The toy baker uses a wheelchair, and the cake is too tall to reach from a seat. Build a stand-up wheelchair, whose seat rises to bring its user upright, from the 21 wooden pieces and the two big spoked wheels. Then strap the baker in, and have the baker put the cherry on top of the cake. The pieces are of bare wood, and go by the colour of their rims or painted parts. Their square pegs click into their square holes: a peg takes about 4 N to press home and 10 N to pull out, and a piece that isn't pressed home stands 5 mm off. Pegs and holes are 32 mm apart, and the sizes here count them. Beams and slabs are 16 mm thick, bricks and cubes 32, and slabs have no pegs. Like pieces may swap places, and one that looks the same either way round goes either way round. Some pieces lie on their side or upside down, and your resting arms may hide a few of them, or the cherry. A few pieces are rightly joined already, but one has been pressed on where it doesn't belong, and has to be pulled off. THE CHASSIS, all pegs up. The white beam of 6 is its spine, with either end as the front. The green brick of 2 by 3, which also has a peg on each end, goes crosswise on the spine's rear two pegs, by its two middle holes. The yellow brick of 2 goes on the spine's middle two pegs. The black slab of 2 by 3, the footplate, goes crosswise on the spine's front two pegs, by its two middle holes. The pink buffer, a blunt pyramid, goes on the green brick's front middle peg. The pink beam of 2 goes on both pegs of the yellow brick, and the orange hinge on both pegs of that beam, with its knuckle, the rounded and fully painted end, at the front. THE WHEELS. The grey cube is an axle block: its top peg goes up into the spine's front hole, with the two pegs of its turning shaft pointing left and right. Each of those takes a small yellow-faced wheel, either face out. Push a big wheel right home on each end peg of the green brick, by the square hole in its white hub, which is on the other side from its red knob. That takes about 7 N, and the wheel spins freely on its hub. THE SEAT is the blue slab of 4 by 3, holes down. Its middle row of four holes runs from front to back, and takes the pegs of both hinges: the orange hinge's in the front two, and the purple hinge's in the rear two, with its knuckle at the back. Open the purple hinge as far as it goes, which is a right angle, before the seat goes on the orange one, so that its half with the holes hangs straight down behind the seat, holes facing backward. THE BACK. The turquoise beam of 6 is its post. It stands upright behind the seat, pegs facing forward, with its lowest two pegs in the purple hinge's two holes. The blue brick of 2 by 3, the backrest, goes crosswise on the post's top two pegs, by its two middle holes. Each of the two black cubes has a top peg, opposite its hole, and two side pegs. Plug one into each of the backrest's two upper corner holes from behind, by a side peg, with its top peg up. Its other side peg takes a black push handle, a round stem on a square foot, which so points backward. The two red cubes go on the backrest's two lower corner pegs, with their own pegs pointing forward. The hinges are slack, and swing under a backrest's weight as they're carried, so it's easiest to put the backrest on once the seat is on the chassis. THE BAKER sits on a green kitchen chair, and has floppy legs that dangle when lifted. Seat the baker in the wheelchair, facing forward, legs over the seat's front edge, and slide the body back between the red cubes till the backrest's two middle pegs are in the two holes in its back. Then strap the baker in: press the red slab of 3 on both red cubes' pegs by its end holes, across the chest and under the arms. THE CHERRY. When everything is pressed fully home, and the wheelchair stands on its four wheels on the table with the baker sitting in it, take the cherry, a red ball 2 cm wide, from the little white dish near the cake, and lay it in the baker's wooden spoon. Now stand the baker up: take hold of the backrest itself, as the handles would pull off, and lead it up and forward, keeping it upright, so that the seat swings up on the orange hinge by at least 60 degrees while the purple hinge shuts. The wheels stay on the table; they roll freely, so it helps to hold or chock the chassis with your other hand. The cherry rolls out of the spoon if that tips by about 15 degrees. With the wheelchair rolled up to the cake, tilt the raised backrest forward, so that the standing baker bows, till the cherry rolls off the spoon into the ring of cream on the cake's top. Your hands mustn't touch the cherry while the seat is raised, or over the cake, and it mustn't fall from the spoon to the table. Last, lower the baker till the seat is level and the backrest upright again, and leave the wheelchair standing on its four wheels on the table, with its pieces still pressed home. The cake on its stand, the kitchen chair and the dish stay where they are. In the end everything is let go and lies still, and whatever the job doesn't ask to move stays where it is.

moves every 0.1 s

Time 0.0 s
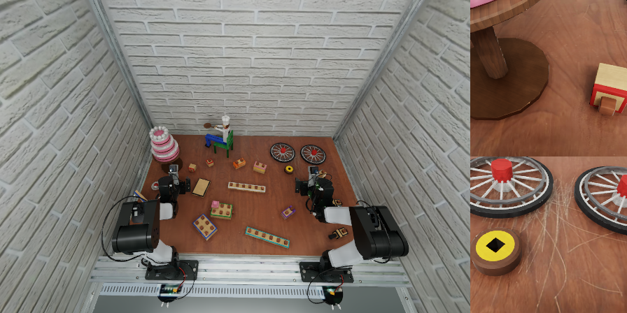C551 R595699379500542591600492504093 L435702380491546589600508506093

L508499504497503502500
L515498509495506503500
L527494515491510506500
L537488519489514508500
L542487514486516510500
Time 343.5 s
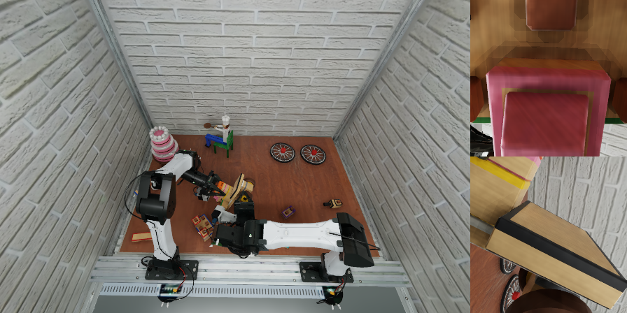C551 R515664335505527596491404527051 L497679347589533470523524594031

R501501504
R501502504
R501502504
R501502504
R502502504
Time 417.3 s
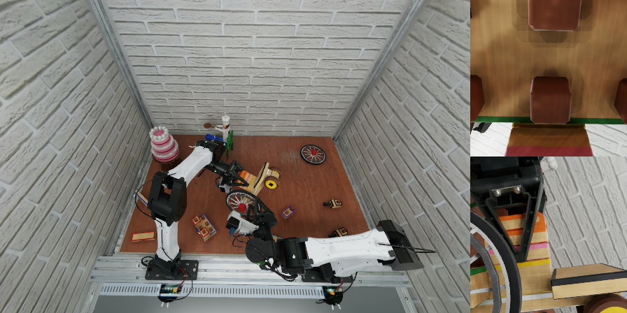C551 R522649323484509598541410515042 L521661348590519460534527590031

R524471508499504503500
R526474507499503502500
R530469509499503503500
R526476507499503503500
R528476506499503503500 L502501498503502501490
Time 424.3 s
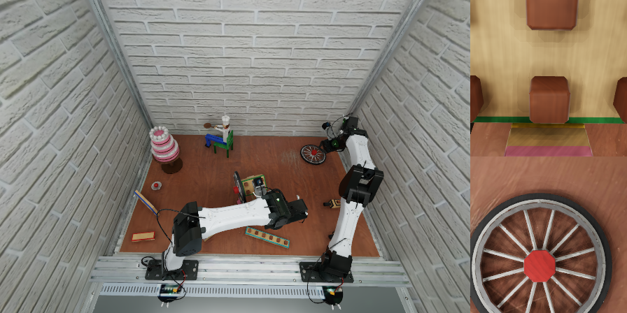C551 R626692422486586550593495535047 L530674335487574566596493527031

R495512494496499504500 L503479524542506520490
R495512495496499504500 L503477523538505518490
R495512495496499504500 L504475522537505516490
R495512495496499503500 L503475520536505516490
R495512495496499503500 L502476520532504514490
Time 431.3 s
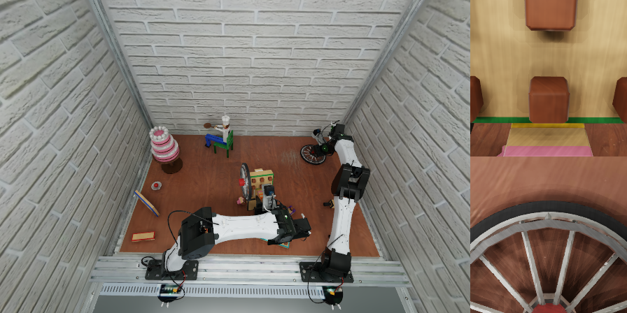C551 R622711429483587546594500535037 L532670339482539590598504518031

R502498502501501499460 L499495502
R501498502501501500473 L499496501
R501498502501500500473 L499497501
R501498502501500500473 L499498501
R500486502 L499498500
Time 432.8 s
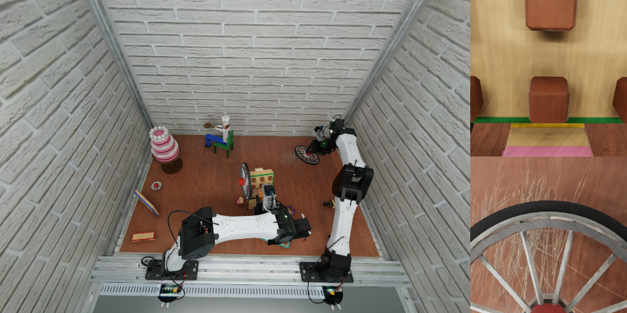C551 R606695417464587534593535510028 L532669340482537591598504518031

R462453468491512523490
R462458465489512523490
R462460462487512523490
R463458462488512522490
R464456462488512522490
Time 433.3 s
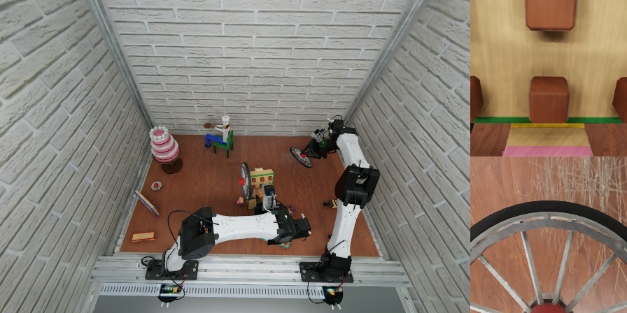C551 R594687405449582527582555487028 L532669340482537591598504518031

R465457460487512522490
R466457460486511521490
R467459459485511521490
R467461458484511521490
R468462455483511521490
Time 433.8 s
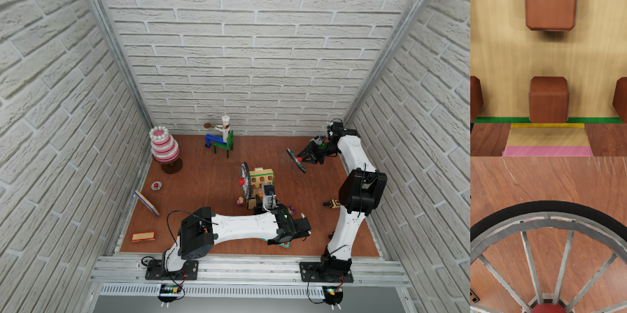C551 R583679392437575520566566463028 L532668340482537591598504518031

R469462455483511520490
R470462455483510520490
R471463455482510520490
R472465455481510520490
R472466454480510519490
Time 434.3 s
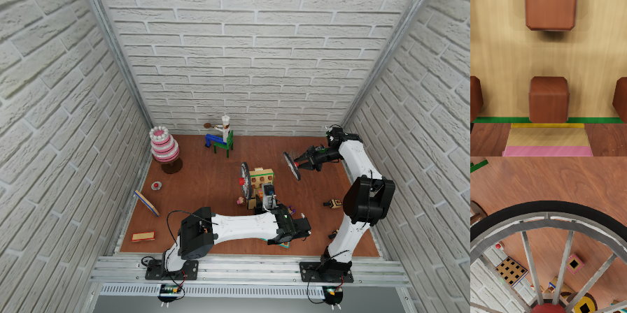C551 R574672378426566514546565440028 L532668340482537591598504518031

R473467454480510519490
R474467454480509519490
R476468454479509518490
R477469454479509518490
R483474465484506514490
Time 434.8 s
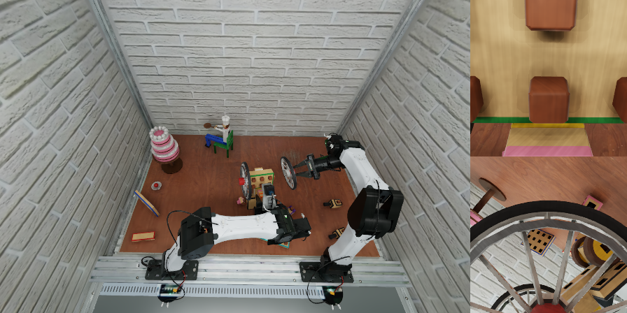C551 R567666364417556508529553420028 L532668340482537591598504518031

R483475467485506514490
R484477471487505513490
R484479469486505513490
R487479476491503510490
R486480482495502509490
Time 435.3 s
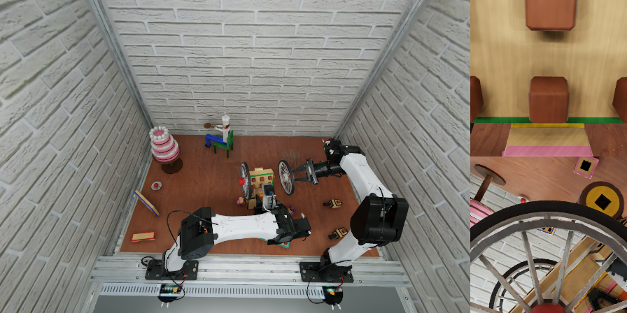C551 R563663357413550505519542412028 L532668340482537591598504518031

R485483484496502508490
R484484485498501507490
R486484487499501506490
R488483490500501506490
R488485490500501506490
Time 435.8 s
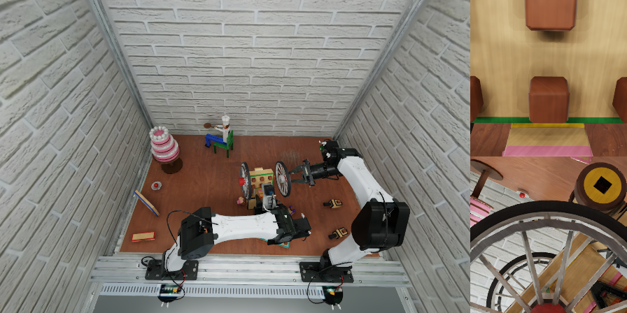C551 R559663355413548504518539410028 L532668340482537591598504518031

R488486489500501506490
R490486489500500506490
R493485491501500506490
R495485492502500506490
R496486491502500506490
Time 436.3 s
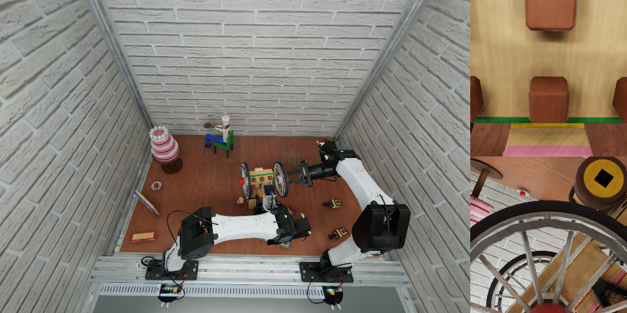C551 R556663354412548504516537409028 L532668340482537591598504518031

R496486491502500505490
R496486490502499505490
R496486490502499505490
R497486490502499505490
R497486490502499505490
R497486490502499505490
R497486491502499505490
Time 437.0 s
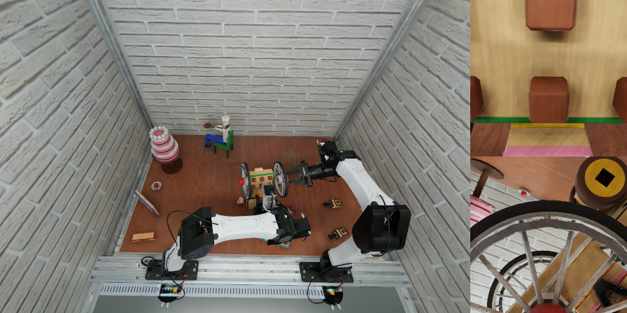C551 R556662354412547504516537409028 L532668340482537591598504518031

R497486491502499505490
R497488492502499505490
R498491493501499504490
R498492494501499504490
R498492494501499503490
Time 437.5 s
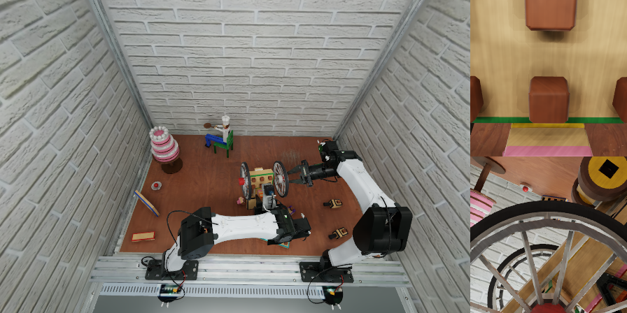C551 R556661353411546505515539409028 L532668340482537591598504518031

R498493494501499503490
R498493494501499503490
R498493494501499503490
R498493494501499503490
R498493494501499503490
R499493494501499503490
R499495495
R499497497
R500499498
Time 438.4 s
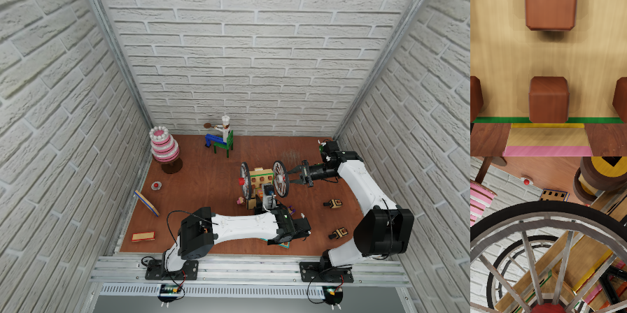C551 R555659352410544505515540410028 L532668340482537591598504518031

hold
hold
R496496499499501502490
R492492500499503505490
R493492501499503504490
R495493503500502503490
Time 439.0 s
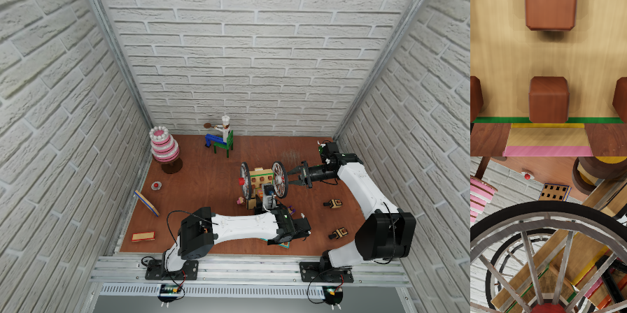C551 R554658351409541505512539409028 L532668340482537591598504518031

R498495505
R499498505
R499498504
R499499504
R499499504
R499499504
R499499504
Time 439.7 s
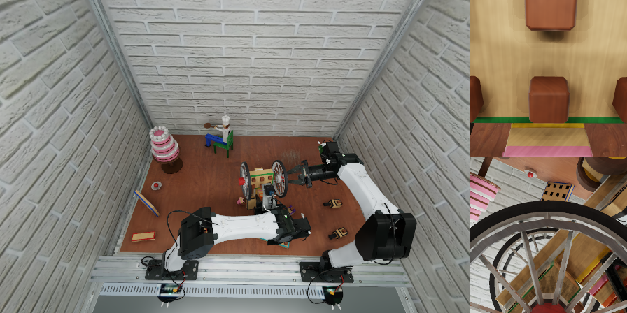C551 R553657351409540506511539408028 L532668340482537591598504518031

R499499503
R500499503
R500499503
R500499503
R500499503
R500499503
R500499503
R500499503
R500499503
R500499503
R500500502
hold
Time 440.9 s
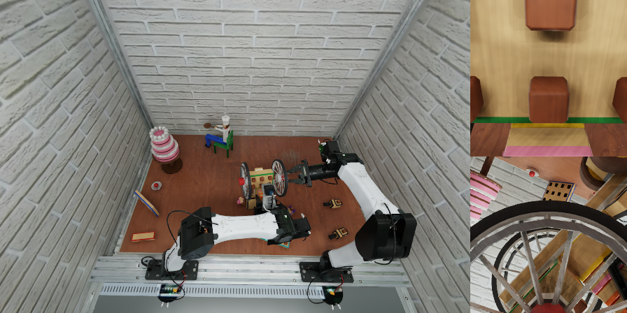C551 R553657352409540506511539409028 L532668340482537591598504518031

hold
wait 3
R498501501
R496501501
R497501501
R498501500
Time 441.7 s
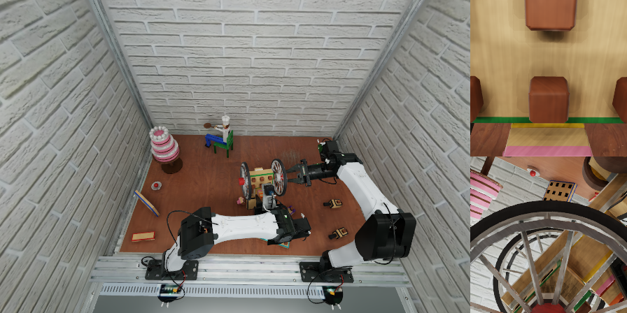C551 R553657352408540506511539409028 L532668340482537591598504518031

hold
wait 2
R499501499
R498500499
R497500499
R497500498
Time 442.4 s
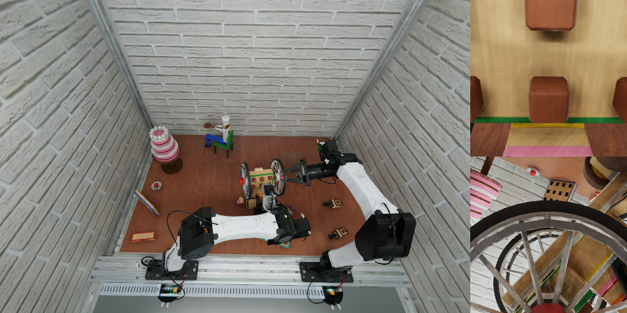C551 R552656352408540506511539409028 L532668340482537591598504518031

R497500498
R497500498
R496500497
R496499496
R495498494
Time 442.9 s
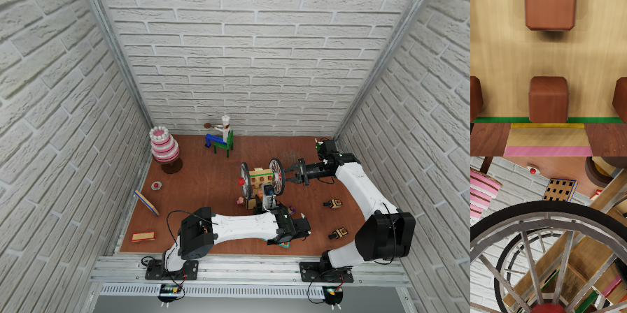C551 R550656353408539505511538408028 L531668340482537591598504518031

R494497493
R495497493
R495497493 L502500500
R496498493 L503500500
R496498493 L503500500
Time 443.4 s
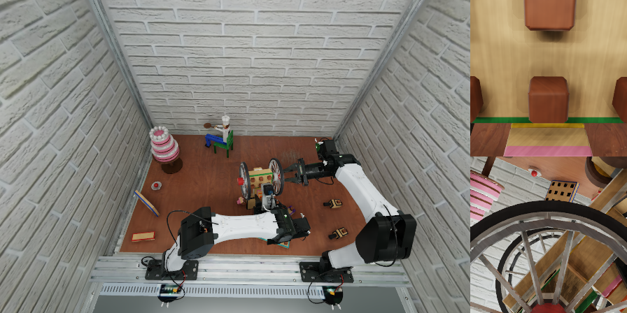C551 R550656353409540507510538408028 L531668340481537591598504519031

R496498493 L503500500
R496498493 L503500500
R496498493 L503500500
R497498492 L503500500
R496498492 L503500500
R497497494 L503500499
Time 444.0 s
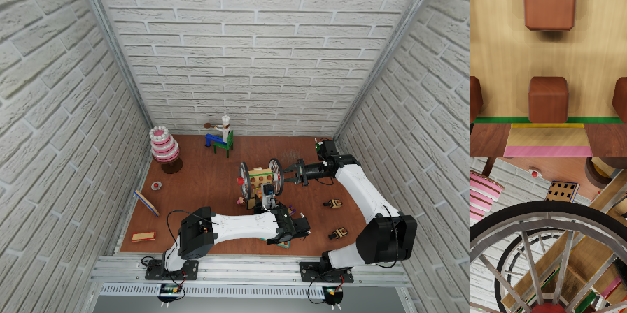C551 R550656353409540507510538408028 L531668340481537591598504519031

R497497494 L503500499
R497497493 L503500499
R497497493 L503500499
R497498494 L503500499
R497497493 L503500500
R497497493 L503500500
R497497493 L502500499
R497498494 L502500500
R497498493 L502500500
R497498494 L502500499
R497498494 L502500499
R497498494
R497498494 L502500499
R497498494 L502500499
R497498493 L502500499
R493498495 L504501499
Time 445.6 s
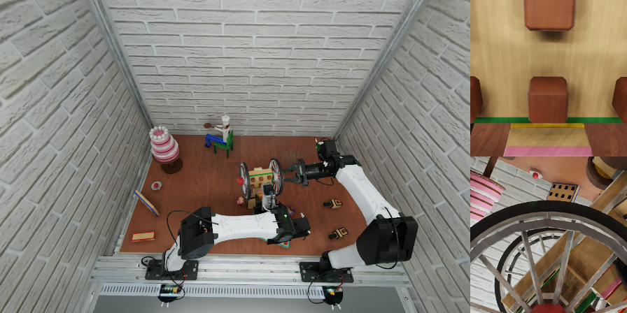C551 R550656353409541508510540409028 L531668340481537591598504519031

R490497496500496501490 L505501498500502500490
R485493492499494504490 L511502496500503500490
R482489487498491507490 L517504494500505500490
R479485484497490510490 L521504493500506500490
R475481479497488513490 L526505490500508500490
R472477475496485515490 L531506488500510501490
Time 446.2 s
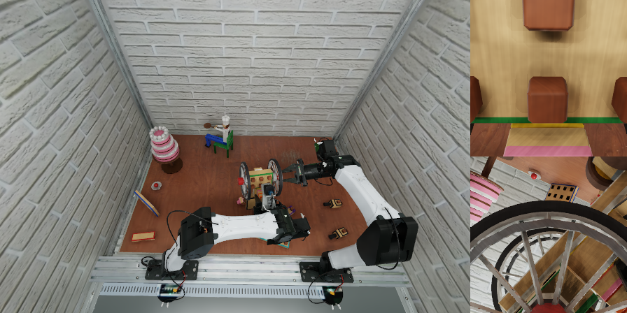C551 R549656352409542507511540409028 L531668340481537591598505518031

R469473471496483517490 L536507487500511501490
R470473471496483517490 L536507486500511500490
R472472474496483517490 L535507487500510499490
R471472476497482516490 L535507487500510499490
R472474476496483518490 L535507487500510499490
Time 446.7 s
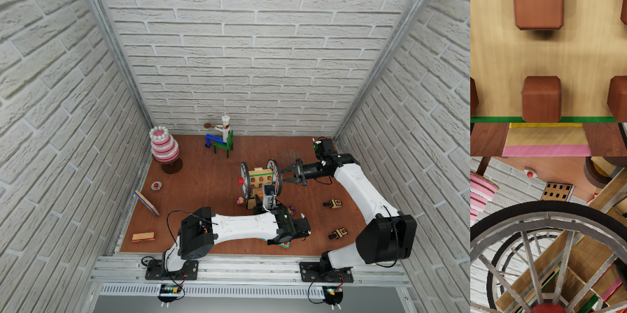C551 R548656352409542505513540409028 L531668340482537591598506517031

R473476474496485521490 L534508487500510500490
R473476472496487520490 L534508487500510500490
R473475469496489519490 L534508487500510500490
R473471470496488516490 L535507488500510499490
R472469471496486514490 L536507488501510498490
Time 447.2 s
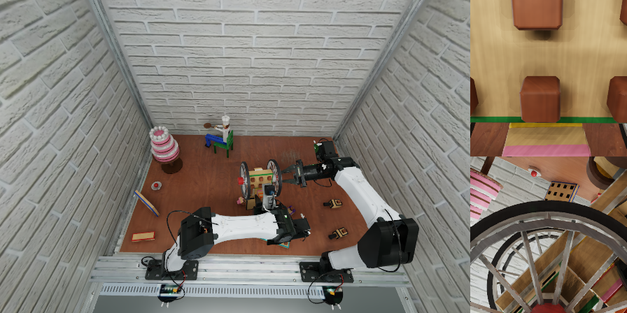C551 R548656352409541507511541409028 L531669340481537591598508517031

R472470474496483514490 L536507488501510497490
R472471476496481515490 L536507488500510497490
R472475475495482517490 L535509487500510498490
R472478473495485518490 L535511487499509499490
R472478472496486518490 L534511487499509500490
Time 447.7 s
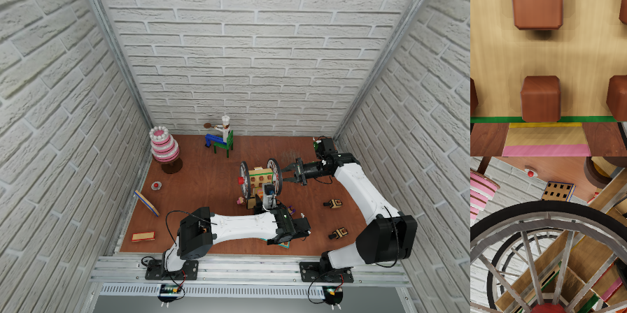C551 R548655352409542506513540409028 L531668340482537591598506517031

R473478472495486518490 L535511487499509500490
R473477472495485517490 L535510487500509499490
R473477472495485517490 L535510487500509499490
R473477472495485517490 L535510487500509499490
R473477472494485517490 L535511487500509499490
R473477472494485517490 L535510487500509499490
R473477472494485517490 L535510487500509499490
R477481477495488515490 L530509490500508499490
R481485482496490512490 L524508492500506498490
R486490487496493509490 L518507494500504498490
R490493491497495507490 L514506496500502498490
R490494492497496506490 L513506497500502498490
R493497495497497505490 L509505498500501498490
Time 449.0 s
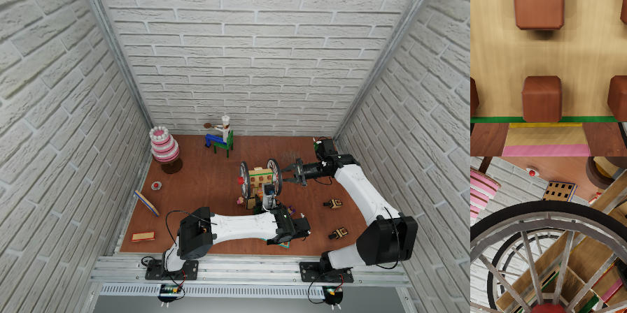C551 R548655352409542506513541410028 L531668340482537591598507517031

R496499497498498503490 L507505499
R498501499498499502490 L505504500500500497490
R499502501498500501490 L503504500500499497490
R501503502498501500490 L501503501500498497490
R503505504498502499490 L499503502500498497490
R503505504 L499503502500498497490
R505506505498502498490 L498502502500498497490
R506507506498503498490 L496502503500497497490
R506507506498503498490 L497502503500497497490
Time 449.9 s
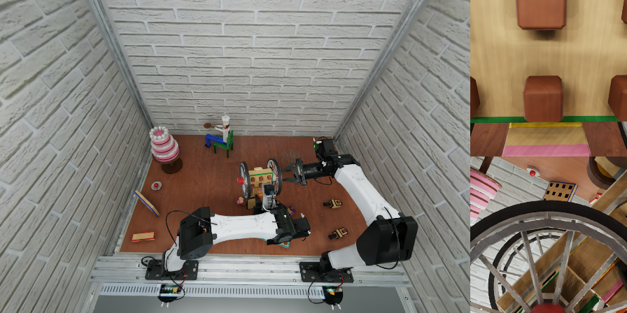C551 R548655352409542506512541410028 L531668340482537591598506517031

R506507505498503498490 L497502502500497497490
R506507505498503498490 L497502502500497498490
R506507505498503498490 L497502503500497498490
R506507505498503498490 L497502503500498498490
R506507505498503498490 L497502503
